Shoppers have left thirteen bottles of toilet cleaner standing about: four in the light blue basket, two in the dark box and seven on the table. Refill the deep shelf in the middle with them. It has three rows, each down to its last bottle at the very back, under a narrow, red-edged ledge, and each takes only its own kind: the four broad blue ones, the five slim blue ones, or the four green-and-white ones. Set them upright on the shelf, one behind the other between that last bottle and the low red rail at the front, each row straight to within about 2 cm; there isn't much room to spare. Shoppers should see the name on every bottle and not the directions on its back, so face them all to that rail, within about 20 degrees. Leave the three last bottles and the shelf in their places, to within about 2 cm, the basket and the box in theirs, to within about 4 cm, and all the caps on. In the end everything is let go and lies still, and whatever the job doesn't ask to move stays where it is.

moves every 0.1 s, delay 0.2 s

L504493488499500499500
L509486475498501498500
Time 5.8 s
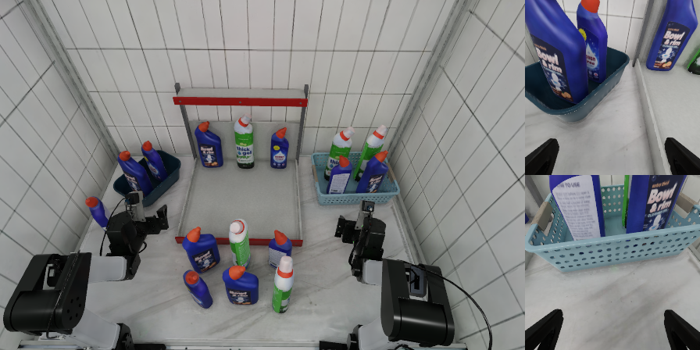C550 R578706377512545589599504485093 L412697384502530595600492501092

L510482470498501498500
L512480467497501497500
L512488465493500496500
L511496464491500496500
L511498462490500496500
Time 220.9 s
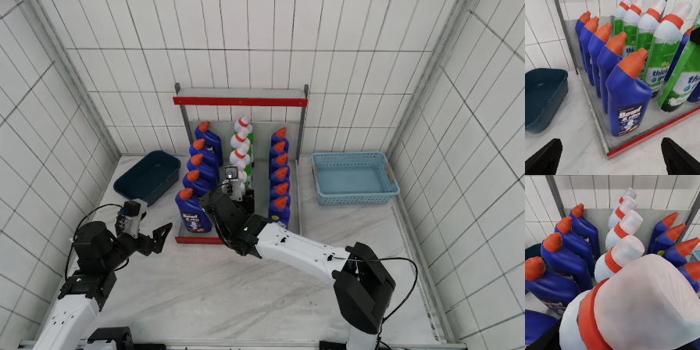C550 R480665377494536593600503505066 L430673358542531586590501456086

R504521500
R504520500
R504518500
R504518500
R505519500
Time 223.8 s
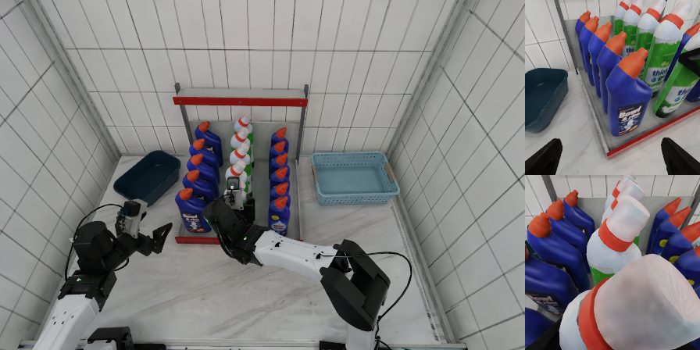C550 R481673377496534594600503503066 L430673358542531586590501456086

R501505499499500498523
R499506499
R498506499
R498506499
R498505499
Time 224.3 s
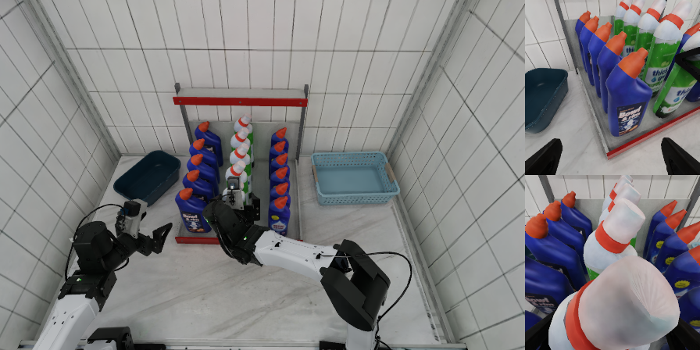C550 R482673377498533594600502502090 L430673358542531586590501456086

R498502489
R499498479
R502492467
R505482457
R507475464501501504500
R522478473502502504500
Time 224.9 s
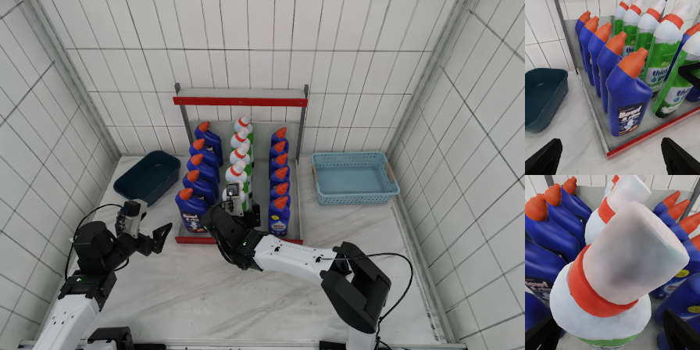C550 R481676370496537593600498505090 L430673358542531586590501456086

R536486480501503502500
R542492481
R543490487502502502494
R544489493503502503494
R545491497503502502500
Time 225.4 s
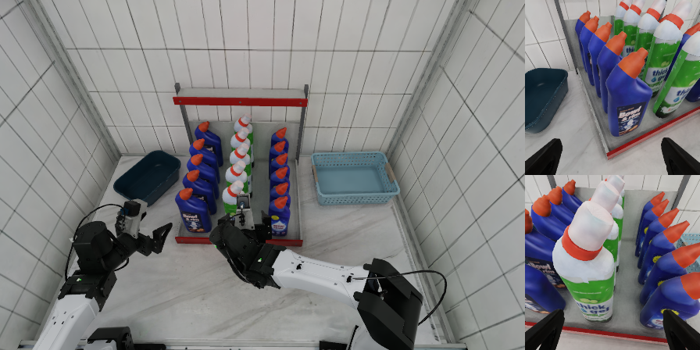C550 R492672360496537593600499505089 L430673358542531586590501456086

R541490499503500503500
R538490499503499503500
R536491500503498503500
R536491502503498503500
R536492504503497502500
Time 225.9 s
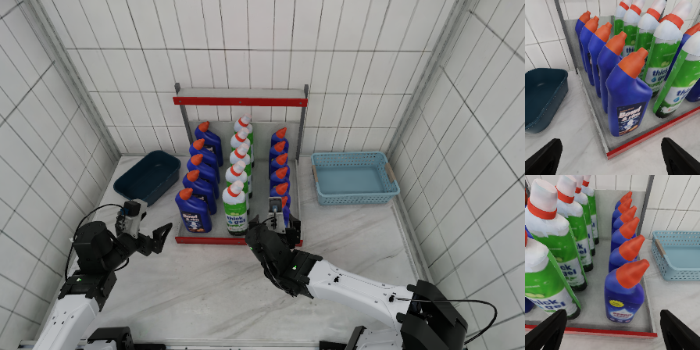C550 R513673359501536593600498500086 L430673358542531586590501456086

R534492505502497502500
R533493507503496502500
R531493509503496502500
R530494511503496502500
R526493513503495502500
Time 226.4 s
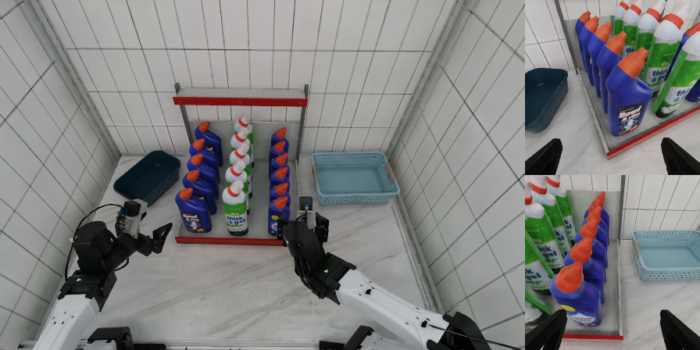C550 R532674362504535593600499496086 L430673358542531586590501456086

R521492513504494502500
R515492512504494502500
R509491511504494502500
R501489507504494502500
R500489506505495502500
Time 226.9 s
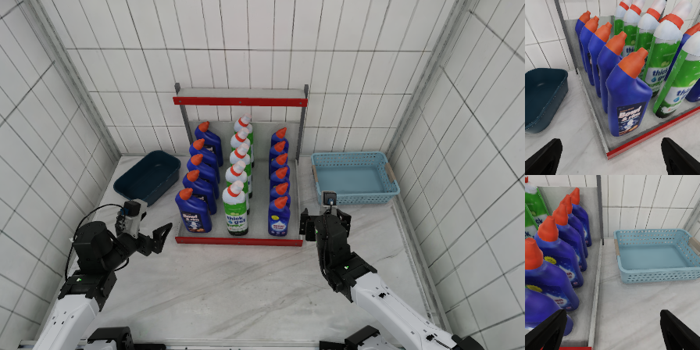C550 R545675366505536593600498495086 L430673358542531586590501456086

R501490506504495502500
R504491507504497502500
R503491507504497502500
R501491506504497502500
R501492506504497501500
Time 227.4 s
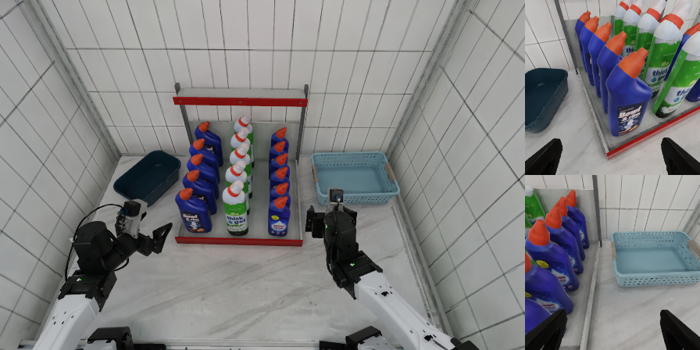C550 R548675368504535593600499496085 L430673358542531586590501456086

R502493506504497501500
R501493506503497501500
R499493504503497502500
R496492503504497502500
R495491502504497501500
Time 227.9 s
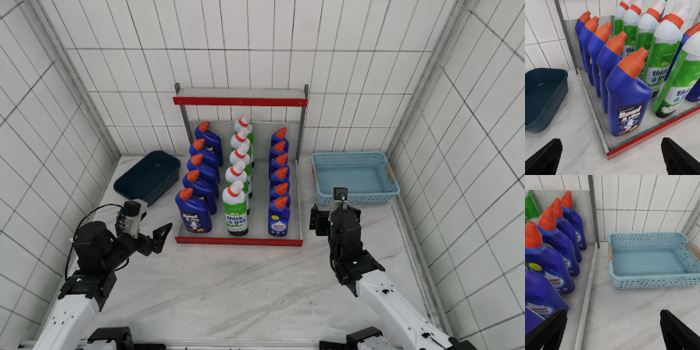C550 R551676370504536593600499496085 L430673358542531586590501456086

R495491502504498501500
R496491502503498501500
R496491502503498501500
R497492502503498501500
R497492502503499501500
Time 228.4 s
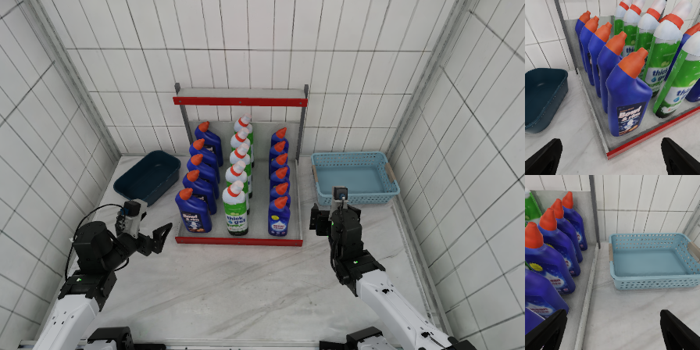C550 R550675370503535594600500497085 L430673358542531586590501456086

R498494501
R499495501
R500497500
R501498500
R501498500
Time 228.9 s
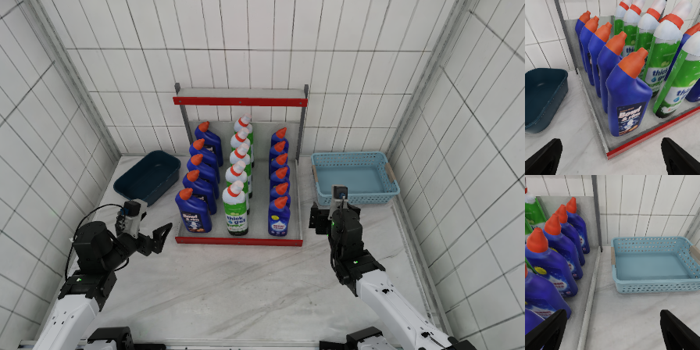C550 R550674371501533594600500498085 L430673358542531586590501456086

R501498500
R500498500
R500498500
R500498500
R501498500
R501498500
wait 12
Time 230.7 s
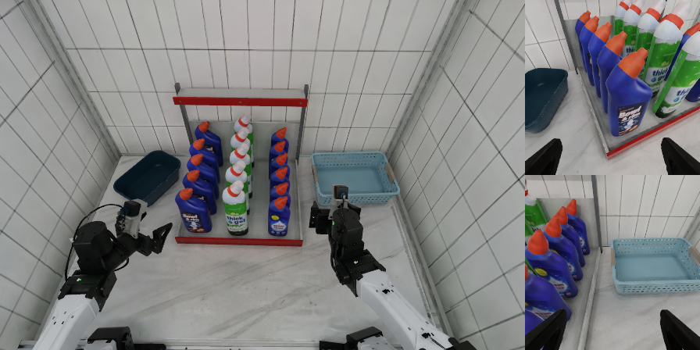C550 R550673371502532595600500498085 L430673358542531586590501456086

hold
hold
hold
hold
hold
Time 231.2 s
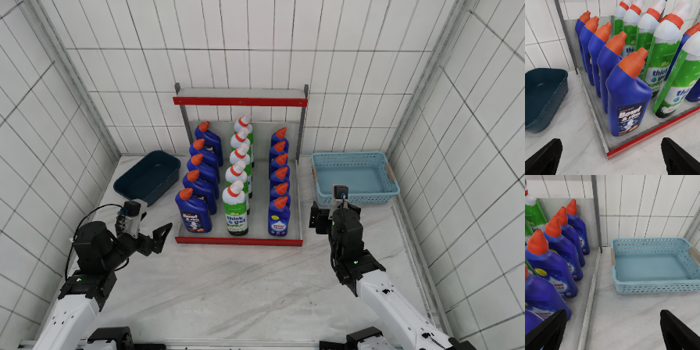C550 R550673371502532595600500498085 L430673358542531586590501456086

done
